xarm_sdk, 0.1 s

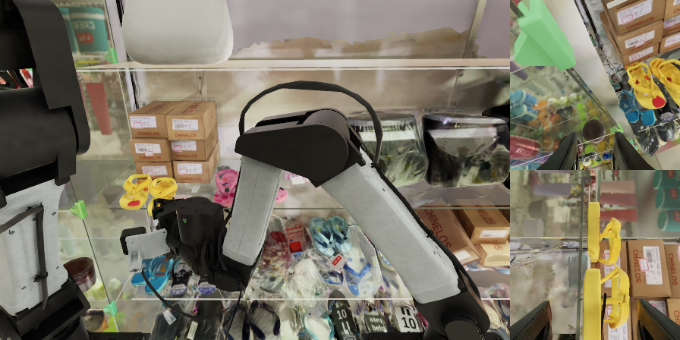R 256 206 5, 76 65 -1, 0 2 100, 56. L 198 380 284, 80 -2 -60, -24 -93 -28, 25. Camera -250 -3 336, 91 1 -41, 0 -100 -1
right.set_servo_cartesian([256.2, 206.4, 5.1, 90.7, 1.1, 130.7])
right.set_gripper_position(486)
left.set_servo_cartesian([197.9, 379.7, 283.8, -154.8, -48.5, -33.8])
left.set_gripper_position(214)

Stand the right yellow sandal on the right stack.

right.set_servo_cartesian([255.8, 206.2, 6.9, 90.4, 1.0, 130.7])
right.set_gripper_position(447)
left.set_servo_cartesian([197.8, 379.7, 283.8, -154.8, -48.4, -33.8])
left.set_gripper_position(206)
